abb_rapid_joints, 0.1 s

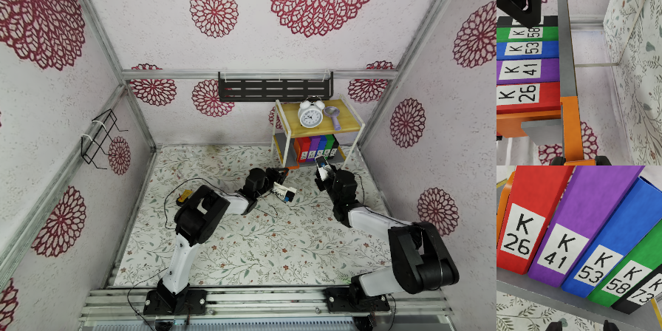R joints 11 85 37 35 7 -26, 435 -244 199, 98 6 -21, 15 -87 47, 31. L joints -39 125 70 47 13 91, 443 -99 156, 61 -78 -11, -6 9 -99, 18. Camera -122 64 880, 64 -1 -77, -2 -100 0
T_ROB_R: MoveAbsJ [10.5,84.5,36.7,35.0,6.7,-26.5], vmax, fine, tool0;
T_ROB_R: g_MoveTo 30.6;
T_ROB_L: MoveAbsJ [-38.6,124.8,70.4,47.2,12.7,91.3], vmax, fine, tool0;
T_ROB_L: g_MoveTo 18.2;

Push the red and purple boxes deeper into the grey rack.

T_ROB_R: MoveAbsJ [4.3,89.7,29.3,55.4,1.8,-57.9], vmax, fine, tool0;
T_ROB_R: g_MoveTo 36.9;
T_ROB_L: g_MoveTo 3.0;
